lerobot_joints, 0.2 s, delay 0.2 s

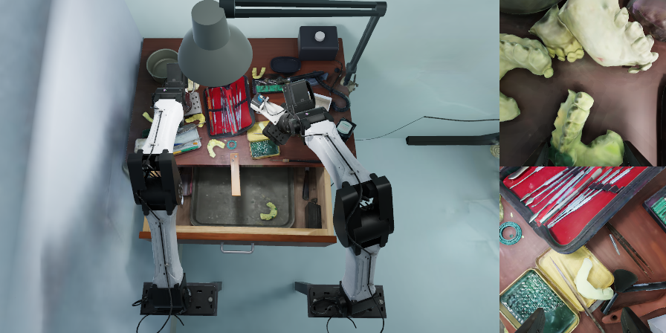R joints 17 124 100 -37 -16 -36, 492 -25 84, 36 40 -84, 82 -56 8, 62. L joints 1 145 125 -44 -5 -9, 592 256 15, 42 10 -90, 20 -98 -1, 60. Camera 72 25 916, 33 2 -94, 1 -100 -1
{"right_j1.pos": 17.4, "right_j2.pos": 123.8, "right_j3.pos": 99.9, "right_j4.pos": -37.1, "right_j5.pos": -16.0, "right_j6.pos": -35.6, "right_grip.pos": 66, "left_j1.pos": 1.0, "left_j2.pos": 145.3, "left_j3.pos": 124.8, "left_j4.pos": -44.0, "left_j5.pos": -5.1, "left_j6.pos": -9.4, "left_grip.pos": 63}

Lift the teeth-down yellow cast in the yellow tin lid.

{"right_j1.pos": 15.9, "right_j2.pos": 129.3, "right_j3.pos": 105.9, "right_j4.pos": -38.4, "right_j5.pos": -17.7, "right_j6.pos": -36.4, "right_grip.pos": 66, "left_j1.pos": 1.2, "left_j2.pos": 147.0, "left_j3.pos": 123.8, "left_j4.pos": -44.0, "left_j5.pos": -4.5, "left_j6.pos": -9.5, "left_grip.pos": 20}
